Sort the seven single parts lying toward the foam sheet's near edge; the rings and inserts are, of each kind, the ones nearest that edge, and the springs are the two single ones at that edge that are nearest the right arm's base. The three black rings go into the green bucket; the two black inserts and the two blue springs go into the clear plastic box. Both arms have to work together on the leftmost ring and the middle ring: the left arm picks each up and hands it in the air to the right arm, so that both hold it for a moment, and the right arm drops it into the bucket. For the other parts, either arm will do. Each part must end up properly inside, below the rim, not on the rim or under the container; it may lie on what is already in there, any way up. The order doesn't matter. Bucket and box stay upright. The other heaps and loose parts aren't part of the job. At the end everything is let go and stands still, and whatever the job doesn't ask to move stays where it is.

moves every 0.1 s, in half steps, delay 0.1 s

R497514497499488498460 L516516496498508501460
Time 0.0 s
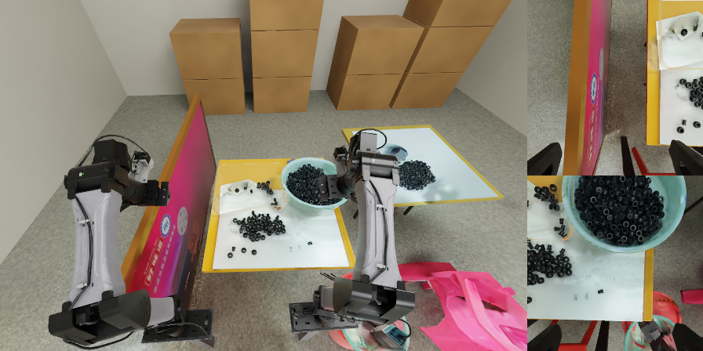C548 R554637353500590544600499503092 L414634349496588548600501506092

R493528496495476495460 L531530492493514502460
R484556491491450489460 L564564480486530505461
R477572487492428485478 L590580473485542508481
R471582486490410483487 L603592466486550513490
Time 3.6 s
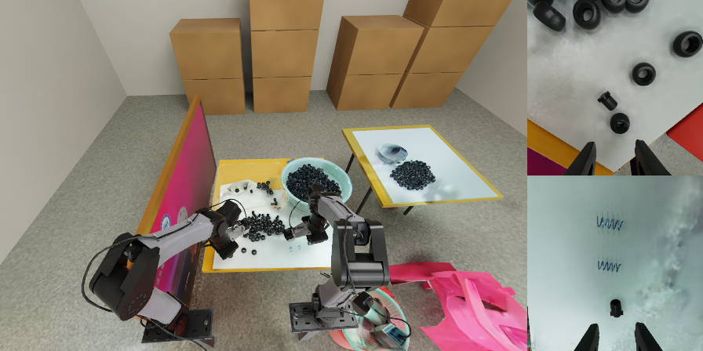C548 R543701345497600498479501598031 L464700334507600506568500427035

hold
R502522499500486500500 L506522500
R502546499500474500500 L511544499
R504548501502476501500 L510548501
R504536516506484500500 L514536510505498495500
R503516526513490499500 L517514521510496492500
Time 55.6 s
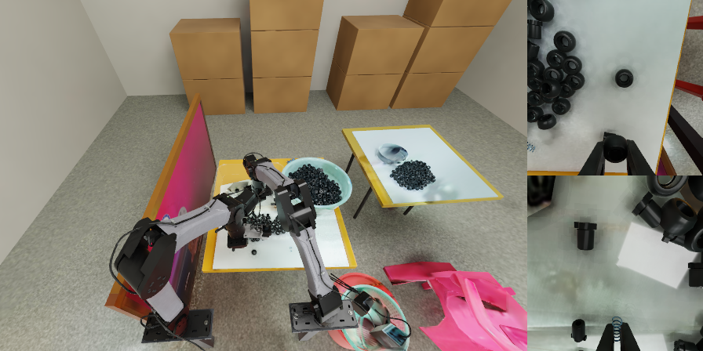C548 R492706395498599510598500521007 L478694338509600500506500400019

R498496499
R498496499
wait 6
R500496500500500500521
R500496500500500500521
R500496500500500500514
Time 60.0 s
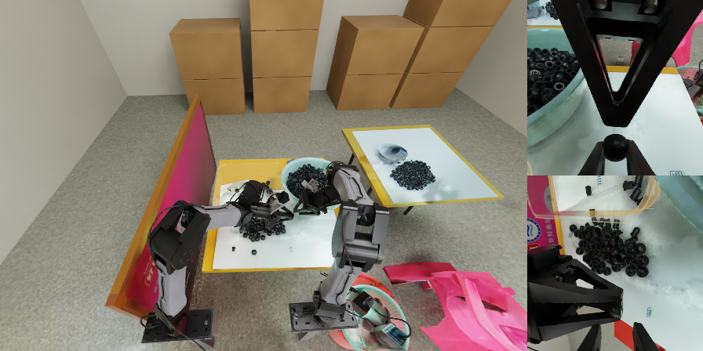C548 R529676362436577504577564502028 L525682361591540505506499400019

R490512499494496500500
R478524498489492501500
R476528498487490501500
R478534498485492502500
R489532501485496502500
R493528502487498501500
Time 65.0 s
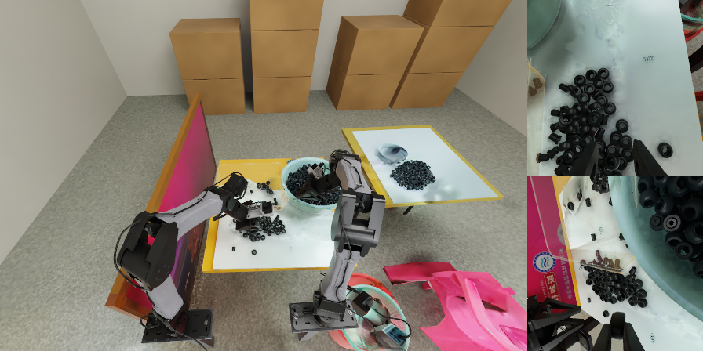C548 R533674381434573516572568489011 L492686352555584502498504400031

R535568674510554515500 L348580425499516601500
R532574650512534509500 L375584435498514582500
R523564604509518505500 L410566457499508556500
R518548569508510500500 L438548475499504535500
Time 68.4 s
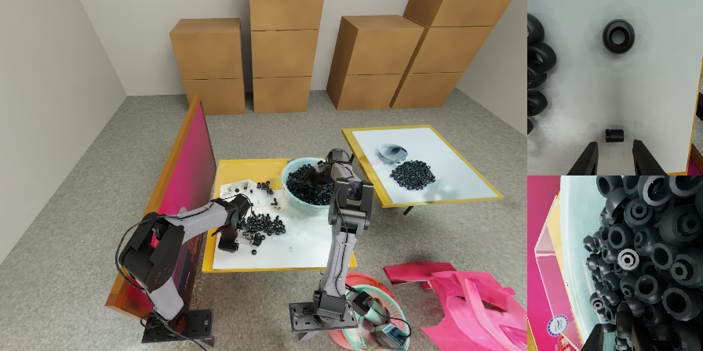C548 R538690408436568537562574472024 L468704340501600498488498401031

R520418464497486481500 L498526499
R499400429497476466500 L496522499
R483398389495470457500 L496520499
R465426341489466449500 L497518497
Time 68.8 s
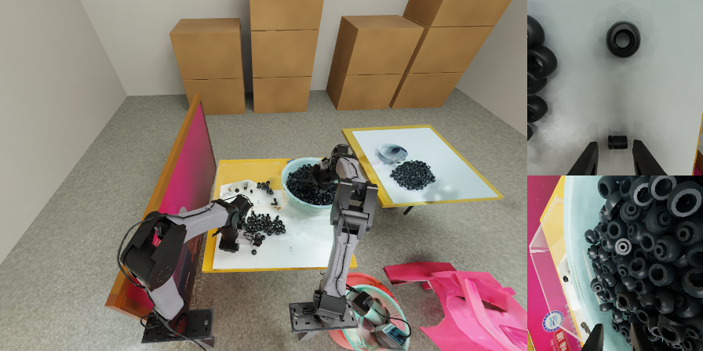C548 R543683404441574533569567471024 L469705340502600499488499401031

R450456318486462444500 L497518497
R451504308482462443500 L497518497
R459532317481464441500 L497514497
R470552328483466439500 L500508500
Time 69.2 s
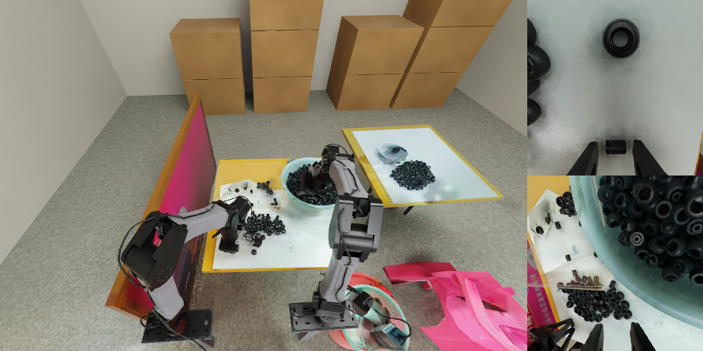C548 R534676378457588519587546482024 L468707340502600498488499401031

R473556339488466439500
R480568354490466439500
R483578371494470440500
R492586407499480452500
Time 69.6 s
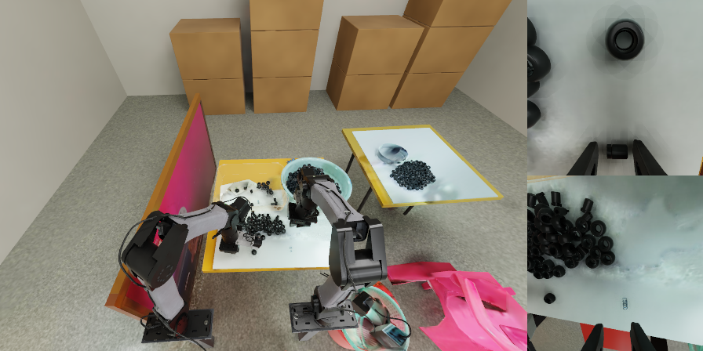C548 R526688350481598500598519498024 L469707340502600499489500401031

R499588435506490464500
R507564475512500478500
R506540500516504488500
R503512518518504495500
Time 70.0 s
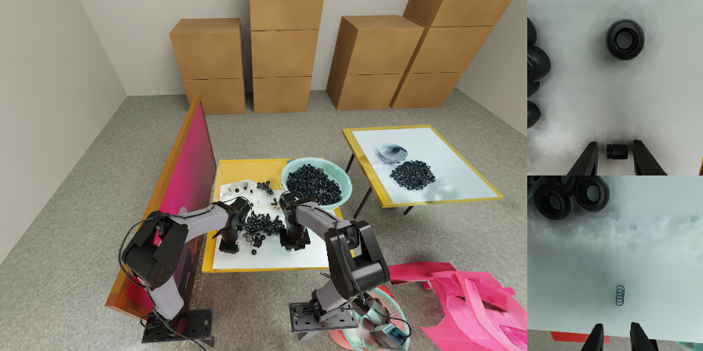C548 R524702336498600494600503507024 L469708340502600499489500401031

R503502518513502497500
R504496509509500496500
R503496503505500495500
R506496500505500495500
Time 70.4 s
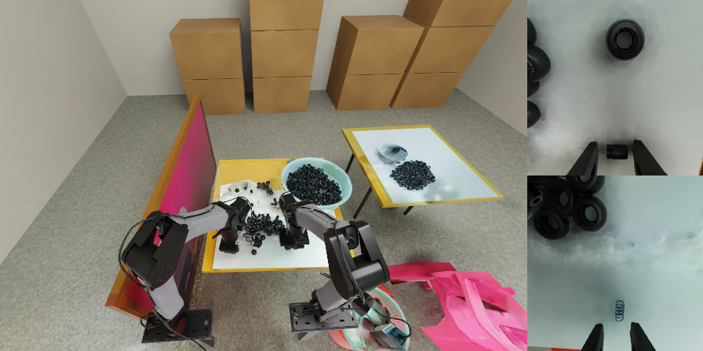C548 R524704338498600499600502505024 L469708340502600499489500401031

R505496497
R505496497
R502496499
R502496501
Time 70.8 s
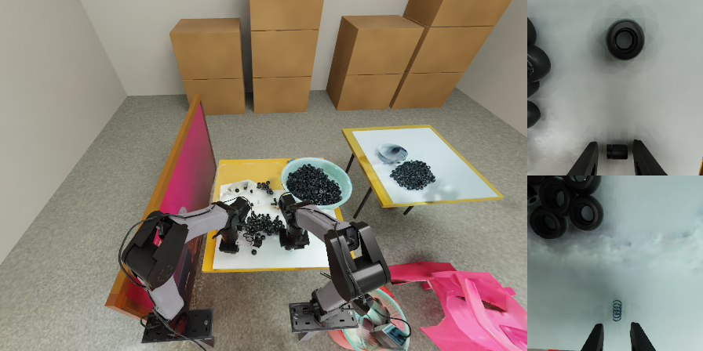C548 R524704338499600500600501505024 L469708340502600499489500401031

hold
hold
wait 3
R498514499 L498500499500500500495
R496528501 L498500499500500500495
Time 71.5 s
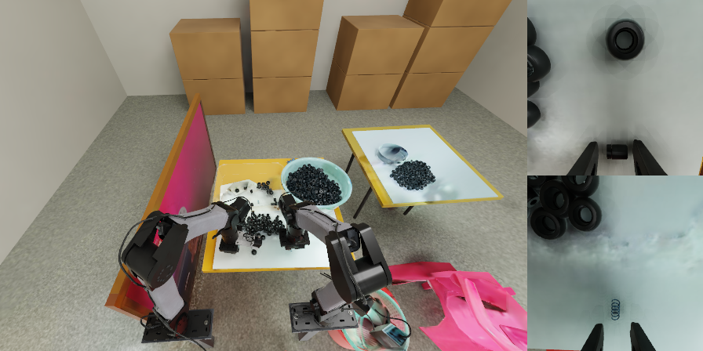C548 R525703338500600501600500505024 L469708340502600499489500401030

R496532501 L498500499500502500491
R496530505 L499498502501502498491
R498526506 L499498502501500498491
R499522504 L500498500501500498491
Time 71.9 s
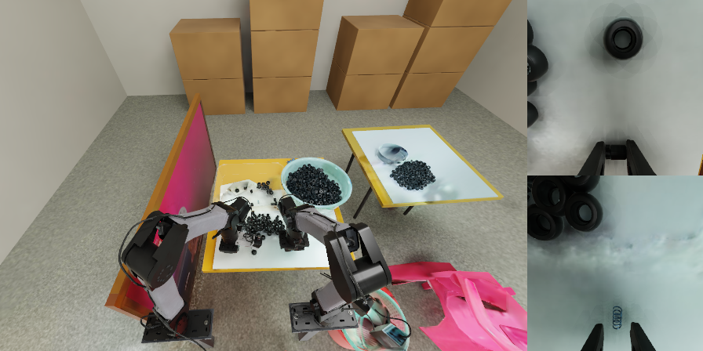C548 R524706338499600502600501506024 L468708340502600499489499401019

R499518502 L502498501501502498492
R500516500 L502498501501502498493
R501514498 L502498501501502498495
R501514496494500498500 L502498501501500498495
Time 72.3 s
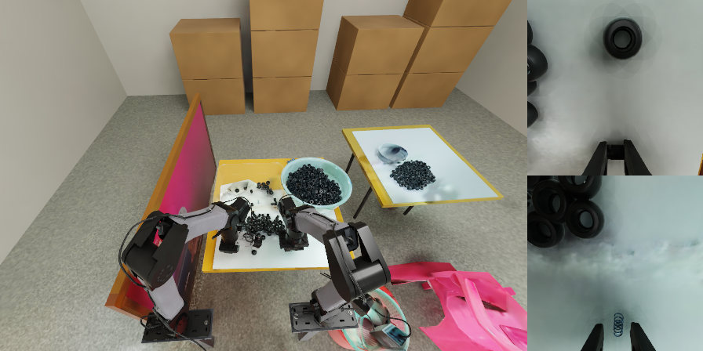C548 R524707339499600504600501506024 L468708340502600499488499401015

R501514496494500498500 L502498501501500498506
R501512498
R500506500
hold
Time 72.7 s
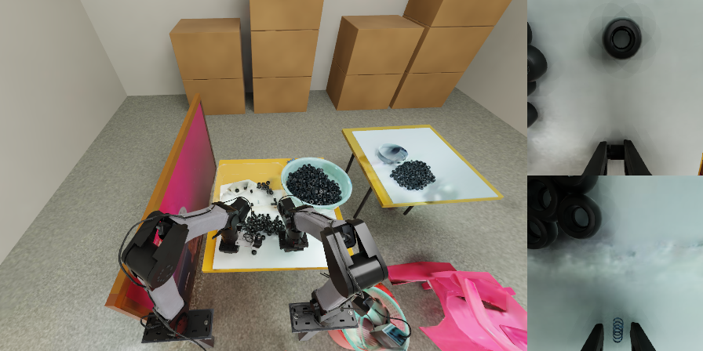C548 R524708339500600501600500506024 L468708340502600499488499401015

hold
R500502500498500501495
R500502500498500501495
R498500499499500502491
R498500499499500502491
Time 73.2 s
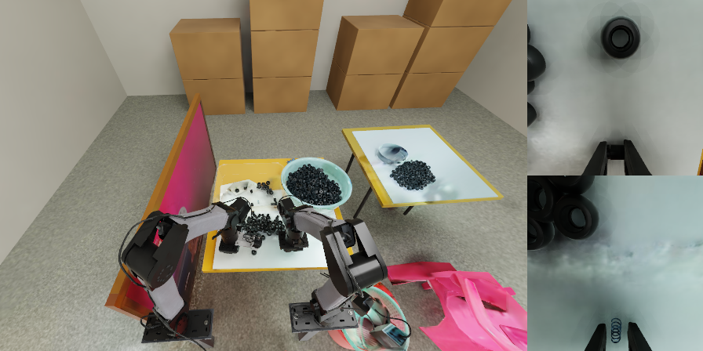C548 R525709339501600501600499505018 L468708340502600499488499401015

R498500499499500502492 L502496501
R496500499499500504494 L501496502
R496500499499500504495
R494500498499500504495
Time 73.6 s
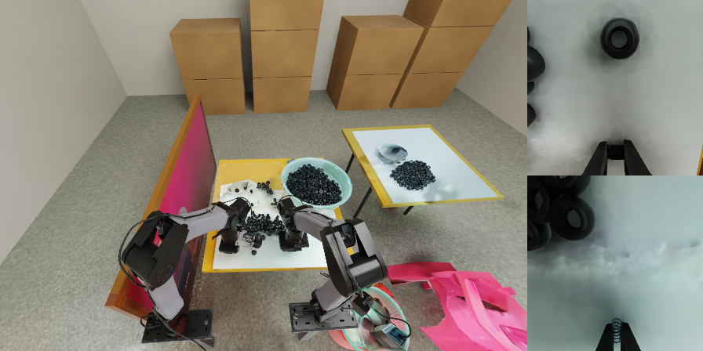C548 R525709339502600502600498505007 L468708339502600499488499401015

R494500498499500504495
R494500498499500504495
R494500498499500504506
R494500498
R494500498
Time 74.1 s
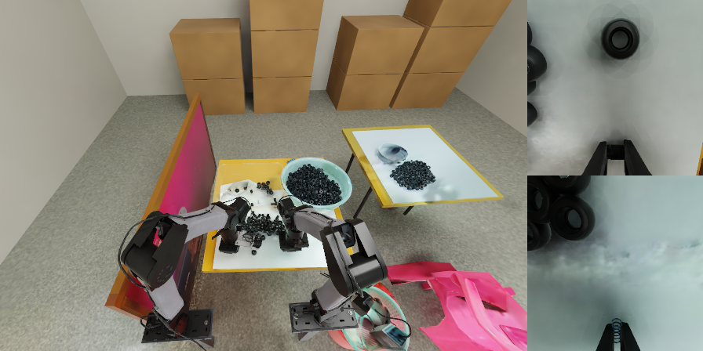C548 R525709339501600502600498505007 L469708340503600499488499401015

R496500499
hold
hold
hold
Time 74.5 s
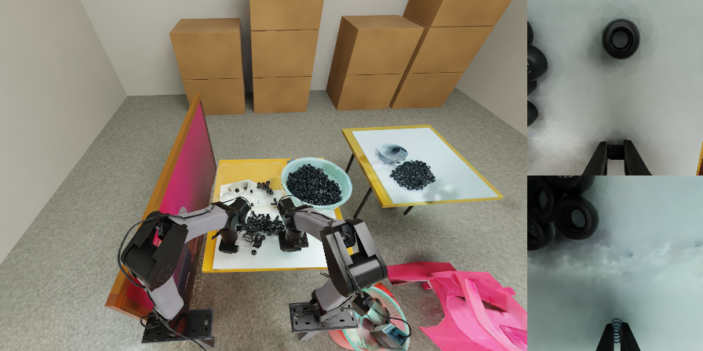C548 R525709339501600501600499505007 L469708340503600499488499401015

R497476503 L501480504
R496452505 L500462508
R486406536502496501500 L496424538502470499500
R480364565507492498500 L492394566502442499500
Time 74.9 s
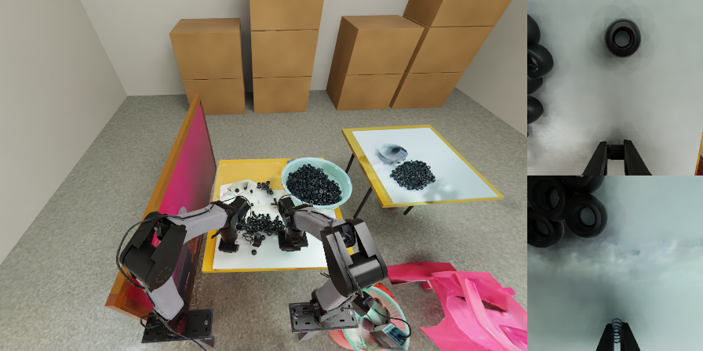C548 R523706339498600500600502506007 L469705341503600500489500401015

R469354599509490496500 L486386596501416496500
R468374603502488492500 L481396600497404497500
R465416606495486488500 L474426601488398499500
R459438611495484486500 L473456600480396499500
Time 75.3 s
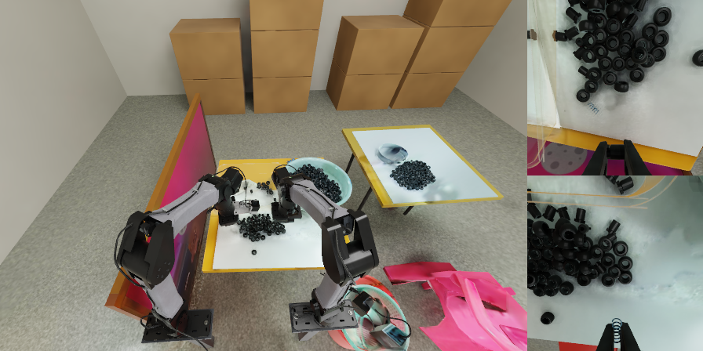C548 R515685360494599509600505508007 L468683361509599513526510404015

R454468622497482487500 L473478607480394499500
R452490630501482488500 L473484615482394497500
R457538619501484488500 L476512610485398496500
R463576606503484488500 L476540601484404498500
